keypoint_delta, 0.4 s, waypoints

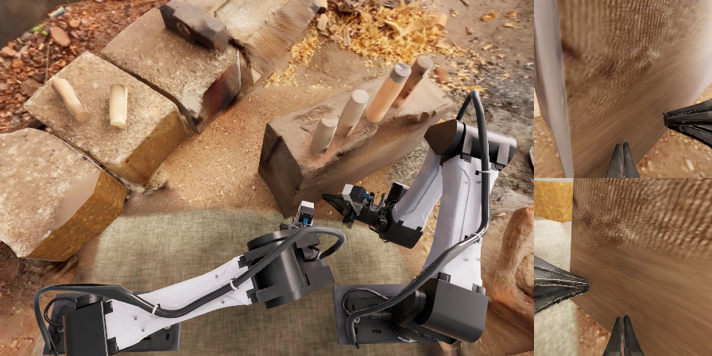R 172 734 233, -88 19 45, 45 -4 89, 0. L 105 732 208, 22 20 96, 98 0 -22, 0. Camera 784, 1 93 37, 100 -1 0

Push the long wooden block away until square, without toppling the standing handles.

R496508504503509506504509505 L493507507487498504487498501
